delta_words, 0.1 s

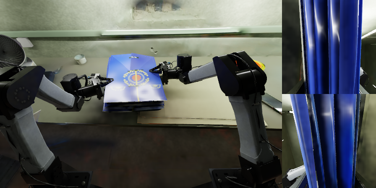R 42 458 544, -98 16 14, 15 99 -3, 61. L -171 438 457, 89 9 45, 9 -100 2, 60. Camera 554, -3 75 66, 100 5 0

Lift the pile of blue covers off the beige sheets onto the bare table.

R left 39 up 13 away 8 tipaway 4 close 4 L left 35 up 9 near 5 tipaway 4 tipleft 1 close 3
